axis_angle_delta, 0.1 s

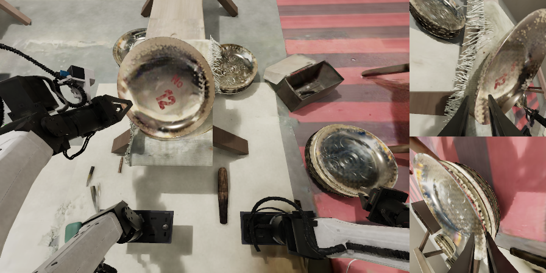R 101 -501 112, 51 -11 -85, -83 20 -53, 18. L 304 225 295, 68 -44 -58, -1 -80 59, 30. Camera 57 -2 708, 36 2 -93, 1 -100 -1

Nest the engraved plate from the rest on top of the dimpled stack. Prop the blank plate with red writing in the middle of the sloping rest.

right position: -2.0 0.5 1.6; rotation: 0.43 0.89 -0.18 2.7; gripper: 2.7
left position: -2.0 1.5 1.2; rotation: 0.32 0.88 -0.35 1.1; gripper: 3.5
